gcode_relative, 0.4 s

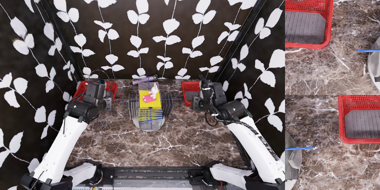R 296 -228 307, 73 -1 -69, -3 -100 -1, 59. L 295 247 293, 69 0 -72, -1 -100 -1, 60. Camera -129 55 874, 63 0 -78, 1 -100 1

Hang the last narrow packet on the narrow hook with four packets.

T1 G91 G1 X0.1 Y-1.2 Z0.0 A-0.1 B-0.1 C-0.1 S60.4
T2 G91 G1 X0.0 Y0.0 Z0.0 A0.0 B0.0 C0.0 S60.4
